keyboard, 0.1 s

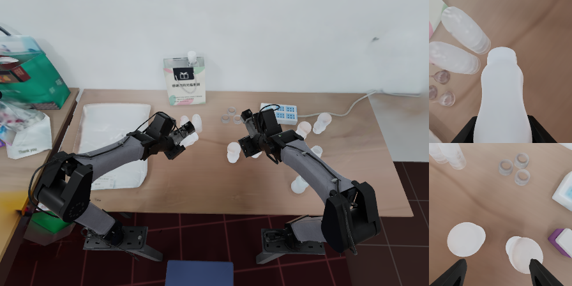R 127 764 456, -22 83 52, 89 -5 46, 71. L -145 818 476, 31 83 47, 58 23 -78, 53. Camera 914, -1 86 51, 100 1 0

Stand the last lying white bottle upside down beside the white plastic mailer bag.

R> d20 r2 s10 x2 L> a4 r5 s1 k2 e4 j6 x6
